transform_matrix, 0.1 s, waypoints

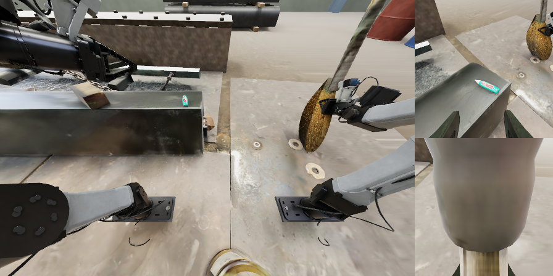R 443 -515 244, 93 -11 -34, -9 -99 8, 27. L 278 271 480, 64 -65 -42, -71 -71 2, 49. Camera -47 69 602, 60 0 -80, 0 -100 0
right matrix: 0.345 -0.086 0.935 0.443 0.046 -0.993 -0.108 -0.515 0.938 0.081 -0.338 0.244; gripper: 0.027
left matrix: 0.307 -0.707 0.637 0.278 -0.283 -0.707 -0.648 0.271 0.909 0.019 -0.417 0.480; gripper: 0.049

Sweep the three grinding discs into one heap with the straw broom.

right matrix: 0.366 -0.117 0.923 0.443 -0.022 -0.993 -0.117 -0.456 0.930 0.022 -0.366 0.233; gripper: 0.000
left matrix: 0.304 -0.706 0.640 0.278 -0.285 -0.708 -0.646 0.271 0.909 0.014 -0.416 0.480; gripper: 0.048
